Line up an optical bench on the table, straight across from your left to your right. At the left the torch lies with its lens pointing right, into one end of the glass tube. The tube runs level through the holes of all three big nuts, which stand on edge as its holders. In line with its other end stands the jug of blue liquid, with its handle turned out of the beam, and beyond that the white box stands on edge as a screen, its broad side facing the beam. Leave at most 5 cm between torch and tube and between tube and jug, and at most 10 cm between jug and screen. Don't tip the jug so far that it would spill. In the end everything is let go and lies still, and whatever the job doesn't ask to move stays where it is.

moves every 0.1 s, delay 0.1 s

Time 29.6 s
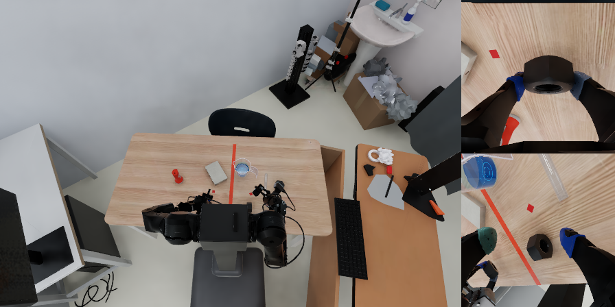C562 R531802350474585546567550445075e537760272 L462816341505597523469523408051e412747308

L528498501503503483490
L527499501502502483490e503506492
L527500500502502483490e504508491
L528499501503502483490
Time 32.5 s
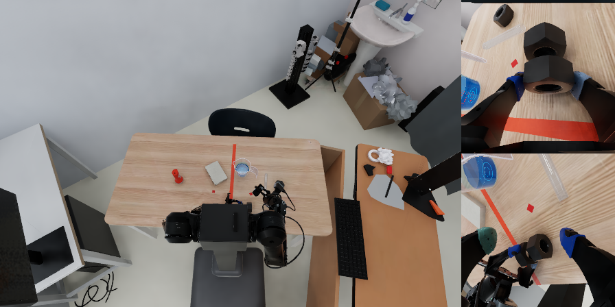C562 R531802350474585546567550445075e537760272 L506820339586546522494552415051e431761304

L503497502
L502498501
L502498501
hold
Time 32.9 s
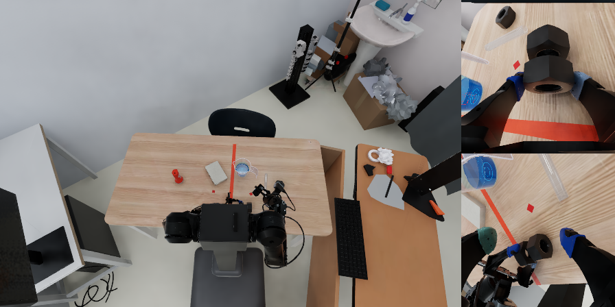C562 R531802350474585546567550445075e537760272 L507819340586545523495553415051e431761304

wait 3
R503502502500500497500 L500501500501499501490
R506504504501501495500 L500502500501498502490
R510505507503502490500 L500504498500498503490
R513508507504503487500 L500504497499499503490
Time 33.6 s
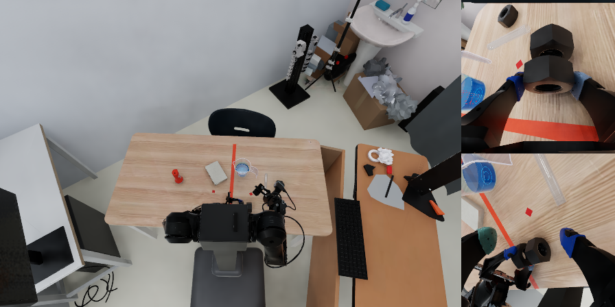C562 R533803351479585548569547446075e537760273 L507819341585546525495554416051e431761304

R513509509504503485500 L500503496
R515511509504503484500 L500502496
R515511510505503484500e489503503 L500503497500500500514
R515511508504504484500e488503504 L500503497499500500512
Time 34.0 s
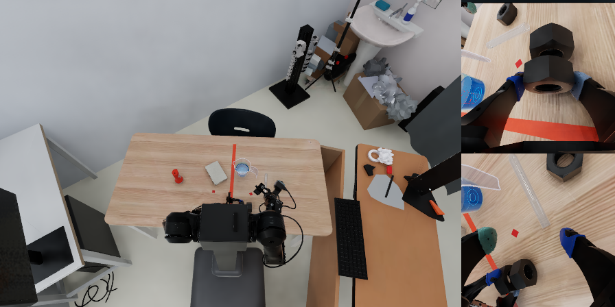C562 R540806355501584554576534445075e535761274 L507819341584547525495554416052e431761304

R514511509504504484500 L499502498499500501510
R515511510504504483500 L496505498
R515511509504504484500 L492501497
R515511509504503484500 L487498496
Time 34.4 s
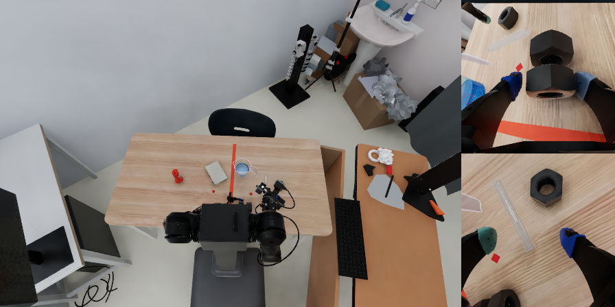C562 R547809359524578558580518442075e531762276 L508818340585546525496554416062e431761303

R514511508504503485500 L479494497501500503500
R513511507503503486500 L476492498502499505500
R510509505502502489500 L474492501505499508500
R507507504502502491500 L474492502506500511500
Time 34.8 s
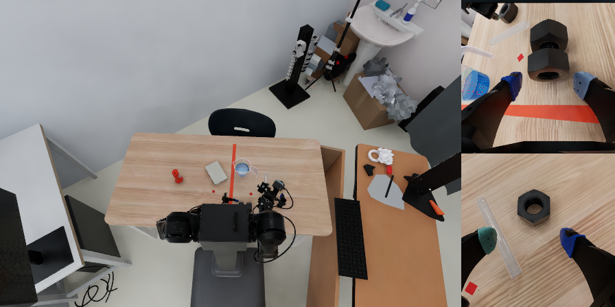C562 R552813362542567561580505440075e529763280 L501816339583549527494555417062e424758302

R504504502501501495500 L474493506508500515500
R500502500 L475493509509500516500
L476493510509499516500
L475494511509499517500e489491494
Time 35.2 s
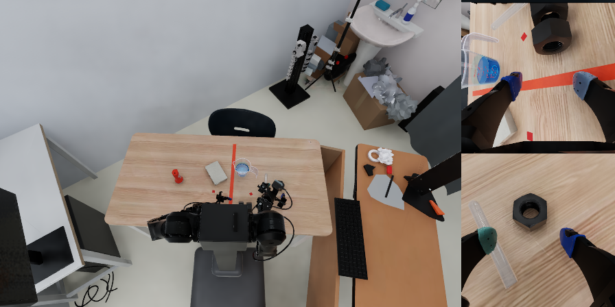C562 R554814363547564561579501439075e528764281 L489814342569563535480563425062e416753300

L476494511509500517500e491492495
L476495509509499516500
L475495509509499517507
L475495509509499517507
